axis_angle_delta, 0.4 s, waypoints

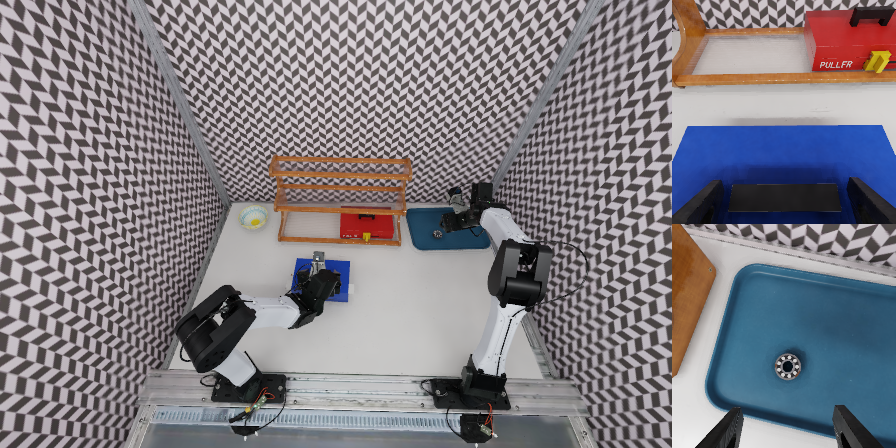R 532 -348 121, 54 16 -83, 26 -96 -1, 64. L 331 119 93, 87 -4 -50, -4 -100 0, 87. Camera -139 46 908, 64 3 -77, 3 -100 -1

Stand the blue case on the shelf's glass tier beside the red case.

right gripper: 6.4
left position: 0.0 0.0 0.0; rotation: 0.35 0.28 0.90 0.1; gripper: 5.2
